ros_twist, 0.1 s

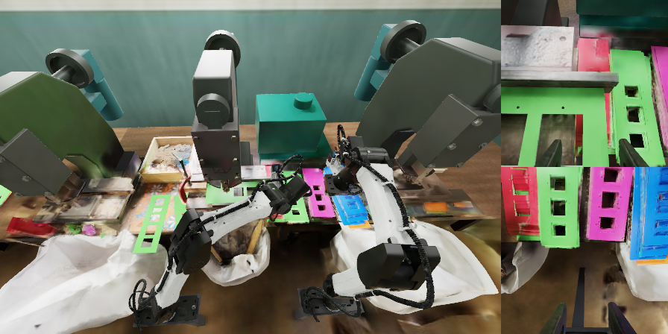R 297 -309 280, 24 0 -97, 0 -100 0, 35. L 354 -112 221, 75 -2 -66, 0 -100 4, 47. Camera -88 8 873, 66 -4 -75, -5 -100 0

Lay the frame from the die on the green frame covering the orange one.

right_twist: {linear: {x: -0.001, y: -0.008, z: -0.005}, angular: {x: 0.01, y: -0.03, z: 0.00}}
right_gripper: {position: 0.036}
left_twist: {linear: {x: 0.013, y: 0.003, z: -0.028}, angular: {x: 0.05, y: -0.14, z: -0.02}}
left_gripper: {position: 0.048}
